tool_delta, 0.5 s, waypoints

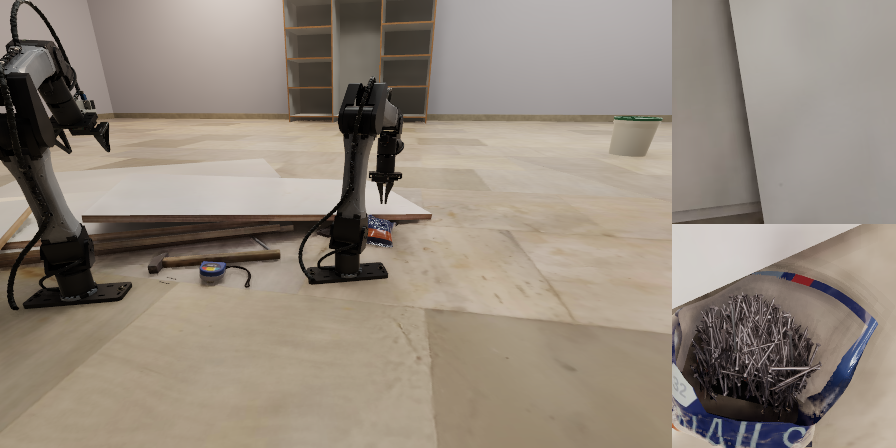R 149 318 1023, -3 99 -12, 100 2 -8, 9. L -672 135 920, -6 89 44, 99 -1 16, 93. Camera 430, 0 36 93, 100 1 0

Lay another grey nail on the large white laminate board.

R515510554497512500499 L500500500
